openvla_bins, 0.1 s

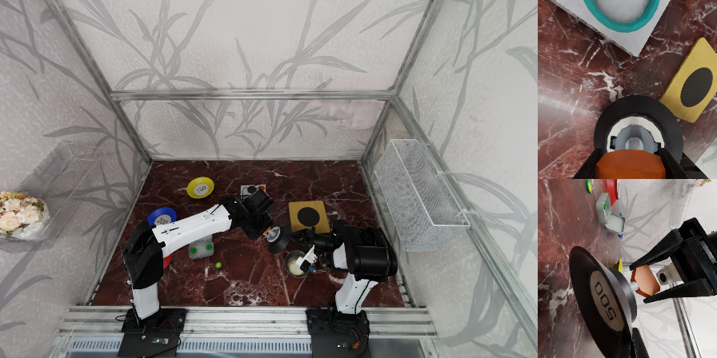R 78 213 855, -96 -15 22, -7 -65 -76, 3. L -15 184 856, 33 38 86, 73 -68 2, 44. Camera 905, -1 -63 -78

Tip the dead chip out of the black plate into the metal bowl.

128 128 128 128 128 128 0 128 128 128 128 128 128 0
